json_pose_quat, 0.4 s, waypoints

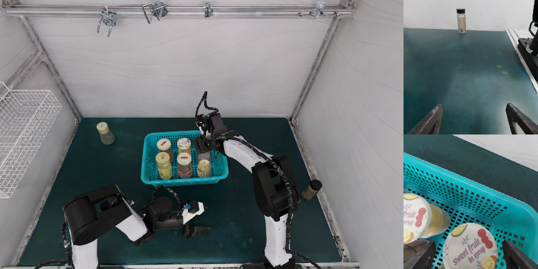R 484 -75 132, 58 31 -75, 47 -88 0, 78. L 177 -78 72, 14 -95 -27, -99 -14 1, 72. Camera -127 -50 895, 65 -2 -76, -1 -100 1
{"right": {"position": [0.484, -0.075, 0.132], "rotation": [0.084, -0.907, -0.228, -0.344], "gripper": 0.078}, "left": {"position": [0.177, -0.078, 0.072], "rotation": [0.396, 0.605, -0.520, 0.454], "gripper": 0.072}}

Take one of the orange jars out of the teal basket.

{"right": {"position": [0.483, -0.076, 0.130], "rotation": [0.081, -0.911, -0.216, -0.342], "gripper": 0.079}, "left": {"rotation": [0.396, 0.604, -0.523, 0.453]}}
